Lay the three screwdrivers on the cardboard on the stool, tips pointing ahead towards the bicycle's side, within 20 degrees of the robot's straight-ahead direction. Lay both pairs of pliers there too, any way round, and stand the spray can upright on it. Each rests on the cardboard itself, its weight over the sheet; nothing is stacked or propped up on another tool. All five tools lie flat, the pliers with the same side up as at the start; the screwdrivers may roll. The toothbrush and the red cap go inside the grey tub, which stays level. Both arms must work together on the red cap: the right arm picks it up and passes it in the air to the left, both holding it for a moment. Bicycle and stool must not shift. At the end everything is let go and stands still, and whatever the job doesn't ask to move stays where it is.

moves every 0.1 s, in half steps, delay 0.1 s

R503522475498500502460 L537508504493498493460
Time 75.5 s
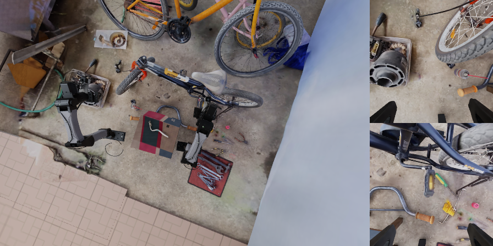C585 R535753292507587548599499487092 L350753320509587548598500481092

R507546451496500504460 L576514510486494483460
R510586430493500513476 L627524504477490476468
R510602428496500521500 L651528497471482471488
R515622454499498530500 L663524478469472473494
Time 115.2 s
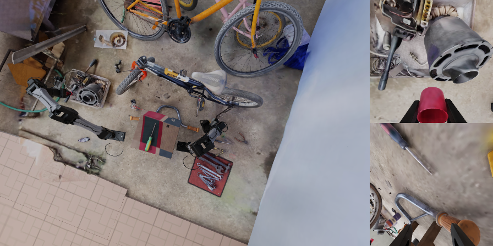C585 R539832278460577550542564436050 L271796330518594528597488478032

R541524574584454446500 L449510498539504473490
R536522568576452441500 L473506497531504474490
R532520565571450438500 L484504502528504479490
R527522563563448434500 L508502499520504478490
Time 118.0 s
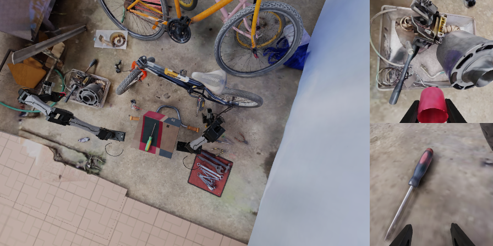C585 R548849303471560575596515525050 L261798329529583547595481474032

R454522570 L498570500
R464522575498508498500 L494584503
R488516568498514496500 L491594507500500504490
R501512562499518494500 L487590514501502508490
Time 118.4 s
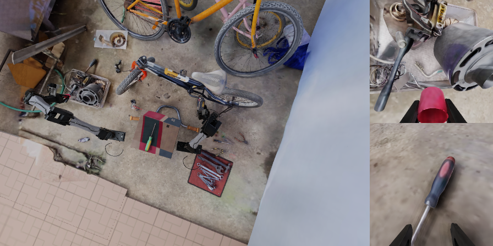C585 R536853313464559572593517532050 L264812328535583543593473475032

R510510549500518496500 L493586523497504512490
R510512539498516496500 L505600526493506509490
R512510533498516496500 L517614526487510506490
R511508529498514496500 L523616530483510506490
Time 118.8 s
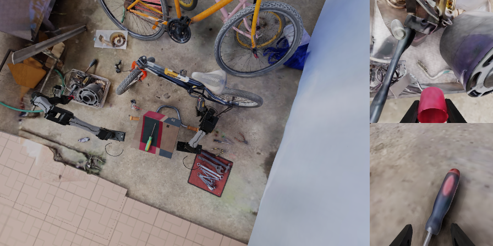C585 R534854320466559574594517530050 L263824329534584542593476473032

R513508523498514496500 L525608529483510506490
R514510521498512496500 L523598524483508506490
R516508516498512496500 L516584518485506506490
R516508516498512496500 L515576512487504506490
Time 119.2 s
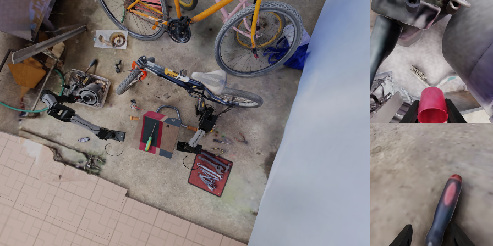C585 R533855322467559574594517529050 L267837334536587534591474468032

R515506510498510496500 L513562511489502505490
R517506508498510496500 L511550509489502505490
R519504506498510496500 L511538507490500503490
R519504506498510496500 L508530503490500503490
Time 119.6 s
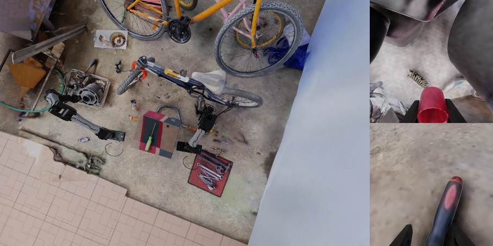C585 R533855323467559574594517529050 L268843335536588531591474467032

R519504506498510496500 L506522503492498503490
R519504506498510496500 L504518504494498503490
R515504504498508496500 L505516506494498503490
R510504503500506498500 L506516503494498503490
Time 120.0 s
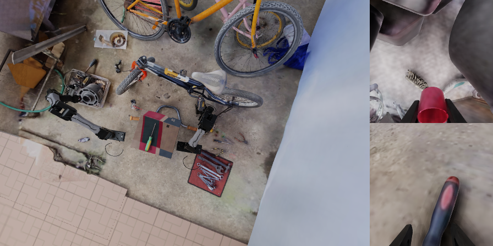C585 R534855323469560574595516526050 L268844335536588531591474468032

R508502501 L506516503494500503490
R504500502 L508512501
L506510497
L504506496
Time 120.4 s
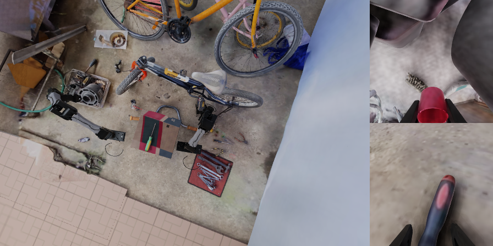C585 R535856323471560574596516524050 L269846335534589529591475468032

L500502496
hold
hold
R500498500500500500460 L500500498500500500514
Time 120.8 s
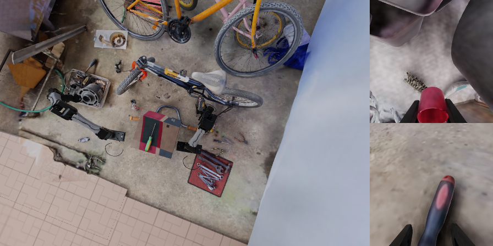C585 R535855324471560575596516524050 L269846335534589528591475468032

R500498500500500500460 L500498498500500500514
R500498500500500500469 L500498500500500500512
R500500500500500500481
R498500500500500500481
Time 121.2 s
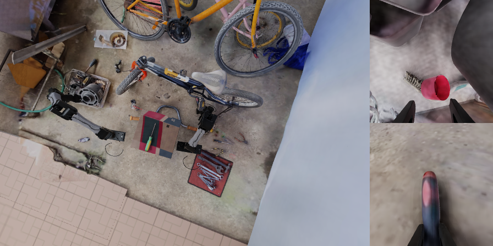C585 R535855324471560575596516524020 L269846335535589528591475468045

R498500500500500500481
L496484496502498500500
L491470495504498500500
R509492489 L483432488510494501500
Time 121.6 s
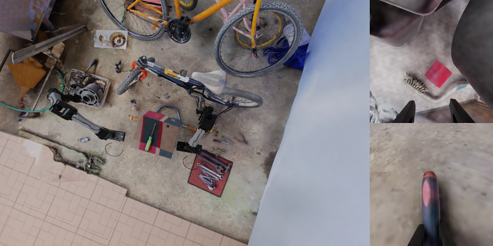C585 R535855324471560575596516524020 L269846335535589528591475468045

R516484480 L474394481516490500500
R536476446 L461342472522486500500
R555468413 L454296469528484501500
R559446383495500513490 L490276469515488504500
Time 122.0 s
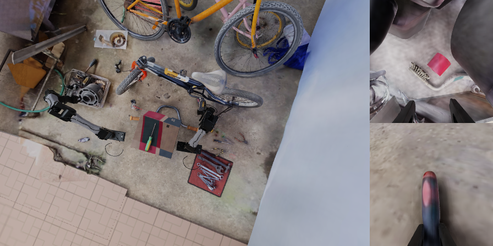C585 R541855317475561575597516520020 L264836330533588534593475474045

R548428374495500523490 L533274470497492506500
R503414385487506546490 L602318458469496512500
R462410396479512565490 L645364443448496518500
R420410400469514580490 L675420426438496525500
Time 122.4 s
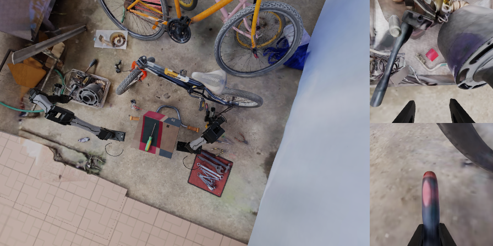C585 R555843301478562575596526507020 L272809325525593528596480479045

R402406398464518591490 L669452414440492535500
R395400391461516585490 L649478409453488544500
R391394392461514579490 L623488418468488556500
R386380398465498560490 L610500427486492558500
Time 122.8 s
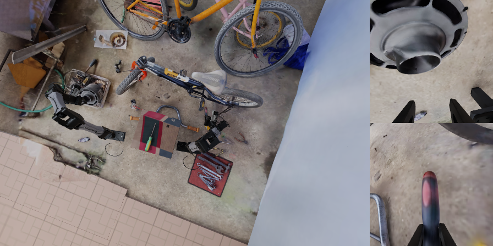C585 R547829288466565568585553492020 L305807311514599496597486480045

R385366406471484544490 L605510434500498556500
R388354418479462512490 L602522438512514549500
R389350424485446492490 L602530442519528542500
R395364443493436475490 L600534460527546529500
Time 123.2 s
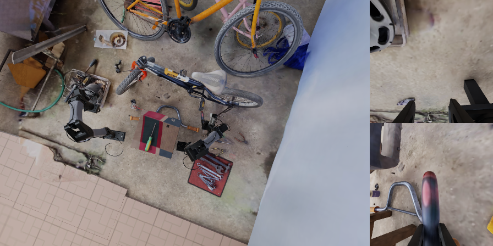C585 R538808279459569559584554496020 L329813296493599492595504468045

R399382461498430466490 L598538475532558518500
R403402479506430463490 L605536506545560503500
R410412490514432460490 L618536527551560492500
R410414502524432463490 L637522555561540473500
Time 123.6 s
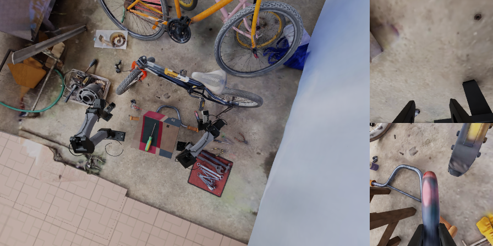C585 R526791280458577549591530530020 L347822288489599507576513436045

R409414510530430466490 L655512571567522456500
R398418510535428474490 L652492579564496440500
R390422508538426478490 L644476580557478431500
R379430496539422486490 L623460575544468431500
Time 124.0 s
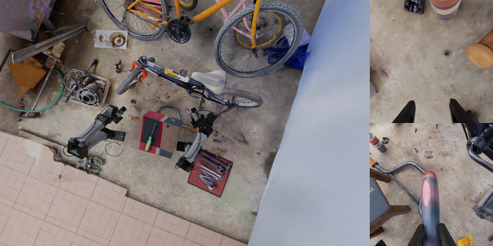C585 R512779286454576546576507565020 L367827292508595530570516430045

R374432490540420493490 L608454566537466433500
R369440477536416502490 L588454552528472443500
R365444467535414508490 L573456544523478451500
R366452453530410515490 L552460536518484464500
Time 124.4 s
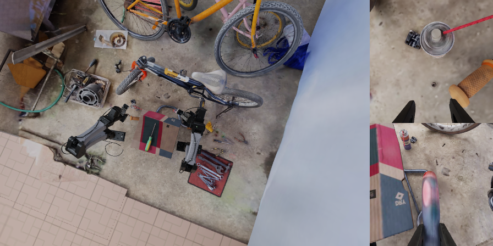C585 R492771285440571536543490590020 L378826297523588541582506443045

R367460445524410519490 L540464530517490474500
R372468432517408524490 L529470523514496480500
R376472419513406527490 L525472521514498484500
R383472409508406531490 L520474520514500484500
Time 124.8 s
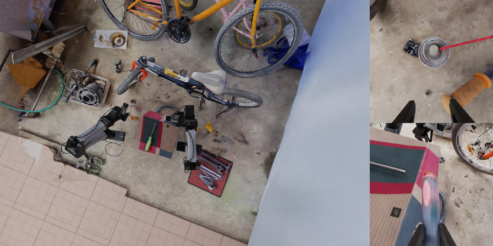C585 R472769279425565512499481598020 L380824299526586543584502446045

R386472400502406532490 L520474520513500486500
R387474394495408531490 L518476518513500488500
R389476392491408529490 L514480515509500491500
R389482390489408523490 L511486509505500493500
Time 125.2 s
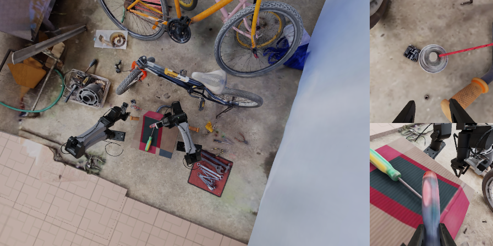C585 R453769268422558475454476586020 L382822301529583547585501447045

R389488390486410518490 L506492503
R395498391489416507490 L502496502
R401504392490424499490
R423508404491440493490
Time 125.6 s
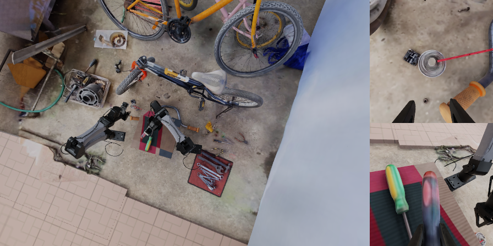C585 R431772255441556442421473555020 L383822301531582548584500447045

R440512414495450489490
R468514431496464484490
R484510443496474484490
R505504459492484485490
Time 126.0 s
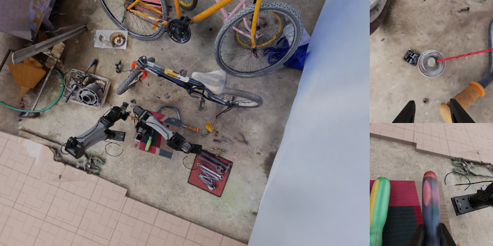C585 R419776245456559432410473535020 L383822301531582548584499446045

R515496470490490487490
R521492475488494487490
R522490477489496489490
R521490475487496489490
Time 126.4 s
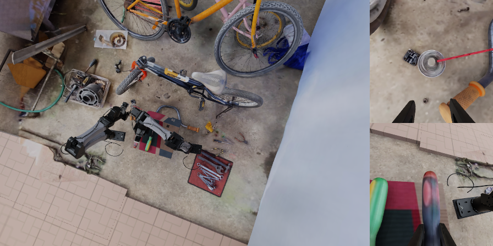C585 R418777245458560432409473533020 L383822301531582548584499446045

R521490475487496489490
R520490478487496489490
R516492480489498491490
R512494483491498493490
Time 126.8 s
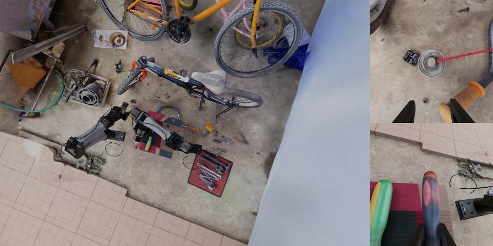C585 R420776243461560430408477532020 L383822301531582548584499446045

R509494487491500495490
R505496491494500497490
R502496496
hold
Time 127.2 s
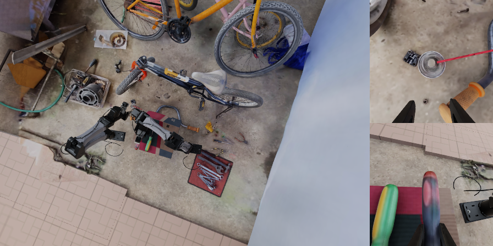C585 R421776242462559429407479532020 L383821301531582548584499446045

hold
hold
hold
hold
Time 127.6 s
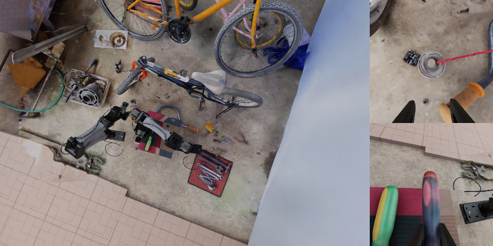C585 R420776242462558428408480532020 L383821301531582548584499446045

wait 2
R502510500499500494490
R504522500499500488490
R504536500496500484490
R506546499496500480490
R508548499498500482490
R510546497500500484490
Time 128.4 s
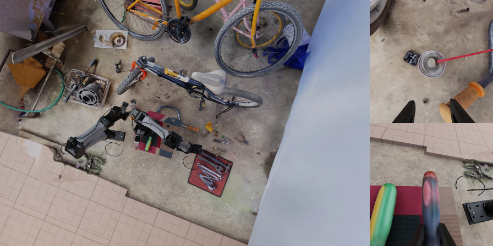C585 R420780242465558426407484532020 L383821301531582548584499446045

R512542497500500486490
R510542501503500490490
R506540503505500491490
R505538506505502493490
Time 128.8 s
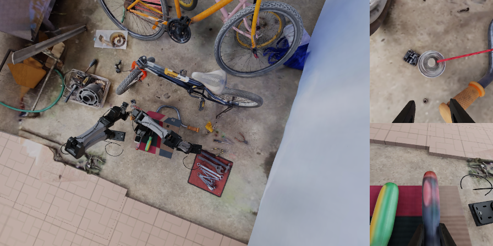C585 R421782240467557425406489532020 L383821301531582548584499446045

R501532508507502495490
R499530508508500497490
R499526510510500497490
R499526510510500497490
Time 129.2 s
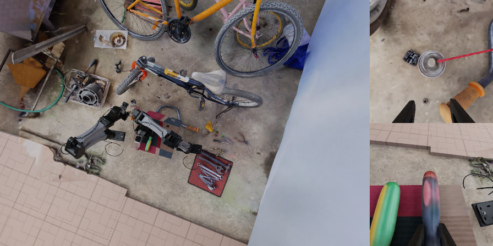C585 R421783240468557424406490533020 L383821301531582548584499446045

R499526510510500497490
R499522508508500497490
R499516506
R498508502
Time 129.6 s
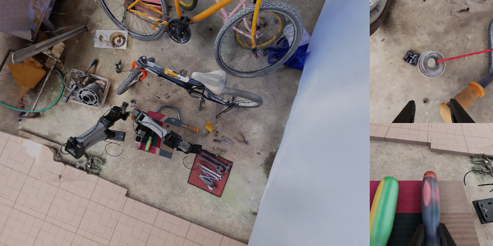C585 R421786241468560427406490532020 L383821301531582548584499446045

R500504500
hold
hold
hold
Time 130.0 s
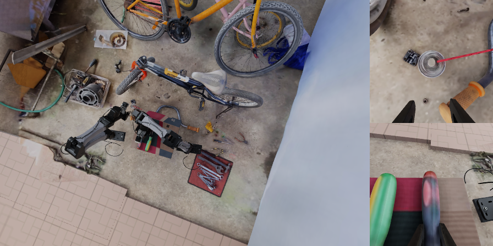C585 R421787242469561427406490532020 L383821301531582548584499446045

hold
R500498498498500500522
R500498498498500500522
R500500498498500500518
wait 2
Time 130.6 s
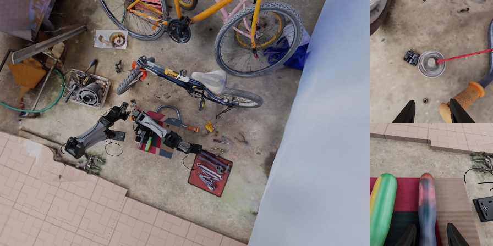C585 R421787242469561427406490532041 L383821301531582548584499446045

hold
R500482500
R500466500
R502426504502504516500
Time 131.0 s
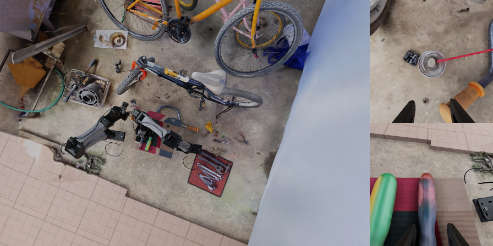C585 R421786242469561427406490532041 L383821301531582548584499446045

R507388507505506530500
R550390531506530515500
R591396556506554501500
R625422572502574484500
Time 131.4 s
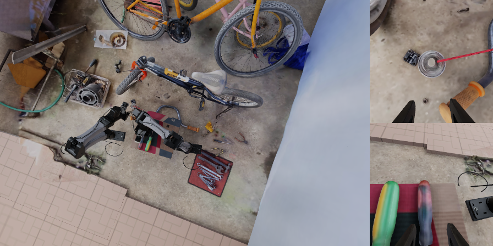C585 R425775245458560432410484541041 L383821301531582548584499446045

R633456569497580470500
R630482562496580462500
R629492558497582460500
R633494551502584462500
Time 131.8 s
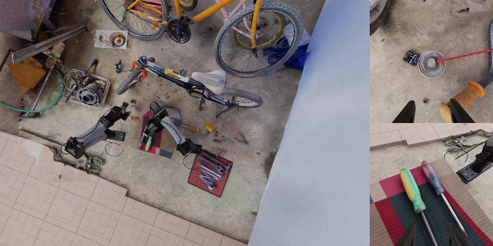C585 R446771257442565451435498576041 L383821301531582548584499446045

R634492547506586461500
R632492543506586463500
R630496542506586463500
R631502533502588464500
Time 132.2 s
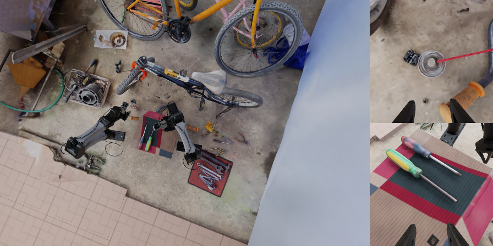C585 R465769265437575480475504597041 L383821301531582548584499446045

R630506526500588464500
R629510518498588466500
R626512514496588466500
R623520506490588467500
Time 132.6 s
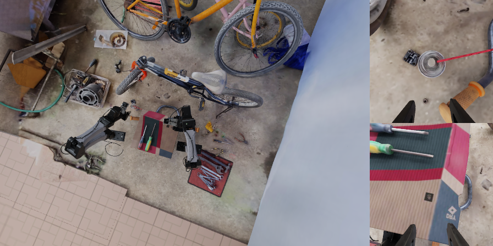C585 R484770269445583505521508598041 L383821301531582548584499446045

R621524502488588469500
R616530497483590472500
R614534495481590474500
R612540491479588476500
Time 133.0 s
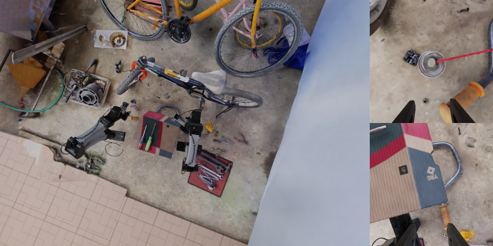C585 R501776269459590516562514577041 L383821301531582548584499446045

R612546489477588476500
R609552488477588476500
R608554490477588476500
R608560490475588479500
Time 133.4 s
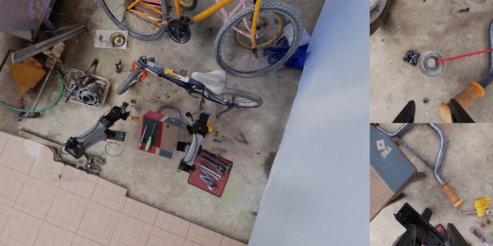C585 R515785265471595513589522540041 L383821301531582548584499446045

R609564488475588479500
R611572483473588479500
R613576481473588477500
R614578477477588474500
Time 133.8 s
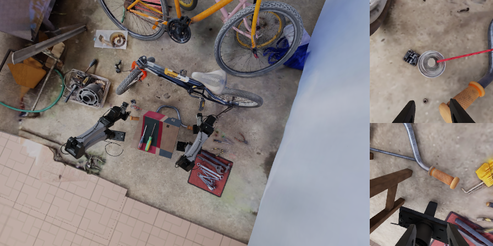C585 R527797261477597506597523493041 L383821301531582548584499446045

R618578475477588472500
R619578470480590470500
R623576470482590468500
R627576467484590464500
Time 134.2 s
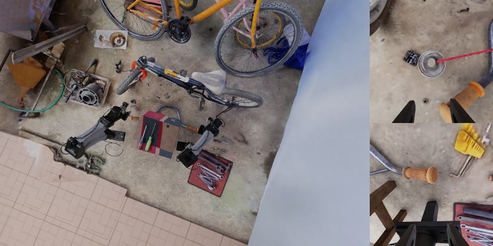C585 R539811255481598501584517448041 L383821301531582548584499446045

R631574467486590461500
R633572463489590459500
R634570459491592457500
R634568457495592454500
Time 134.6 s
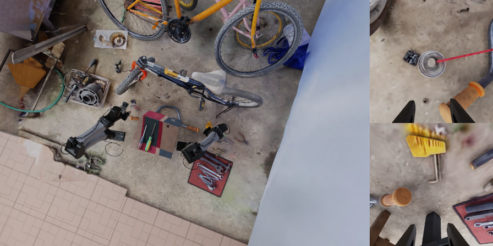C585 R552824249488599499553506415041 L383821301531582548584499446045

R634566455495592454500
R628560455497588454500
R624552456499584456500
R612542457499572458500
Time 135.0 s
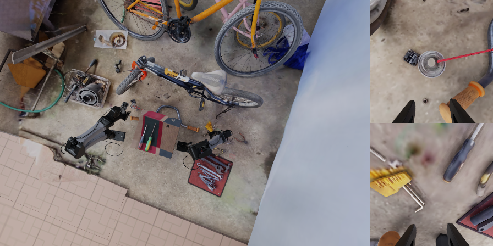C585 R564836243498600500512501401041 L383821301531582548584499446045

R602534458497564460500
R585522464496550464500
R575512467496540468500
R561502473495528472500
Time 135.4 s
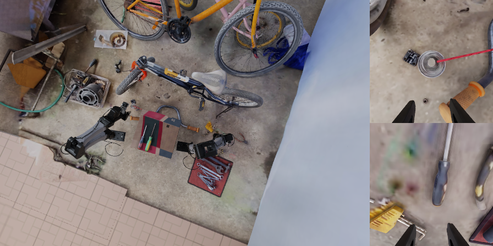C585 R572842240507600502487502401041 L383821301531582548584499446045

R552496476493520477500
R542494479492512481500
R536492478490510483500
R534492478490508485500
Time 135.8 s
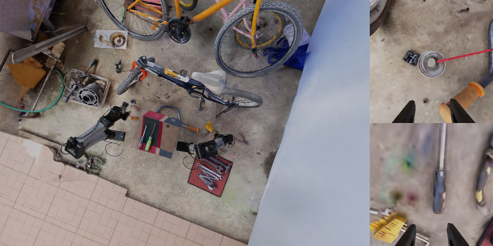C585 R574842239510599502482504402041 L383821301531582548584499446045

R532492476490508485500
R528492481490506487500
R521494486493504491500
R513496492495502494500
